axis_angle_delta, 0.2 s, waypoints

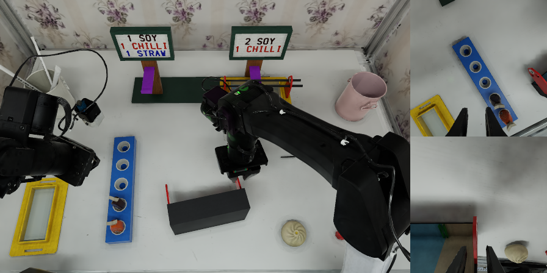R 254 -88 84, -19 -5 -98, 20 -98 1, 21. L 256 233 180, 39 -19 -90, -44 -90 0, 20. Camera 8 -9 717, 49 0 -87, 0 -100 0

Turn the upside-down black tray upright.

right position: -0.1 0.2 -1.0; rotation: 0.72 -0.69 -0.02 1.0; gripper: 2.2
left rotation: 0.41 -0.46 0.79 0.1; gripper: 2.0
